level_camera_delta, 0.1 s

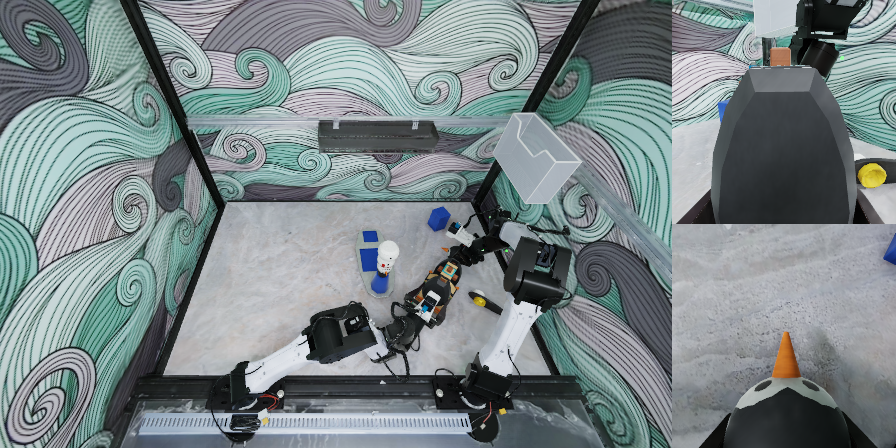R 450 833 576, -38 88 29, 65 3 76, 57. L 306 774 386, 64 -14 76, 76 1 -65, 78. Camera 869, 0 75 66, 100 0 0

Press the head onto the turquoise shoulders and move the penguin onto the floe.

R484431495495512498458 L500500500500500500459
